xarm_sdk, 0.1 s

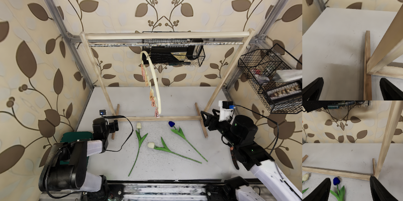R 313 -218 260, 92 28 -27, 24 -96 -17, 64. L 371 344 65, 84 13 -53, 15 -99 -2, 93. Camera -58 63 802, 64 1 -77, 1 -100 0
right.set_servo_cartesian([312.7, -217.9, 260.0, -147.7, -71.4, -16.9])
right.set_gripper_position(582)
left.set_servo_cartesian([370.8, 344.0, 64.7, -178.3, -58.2, 7.0])
left.set_gripper_position(850)

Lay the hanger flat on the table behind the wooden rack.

right.set_servo_cartesian([292.1, -166.4, 314.4, -125.2, -66.3, -27.0])
right.set_gripper_position(531)
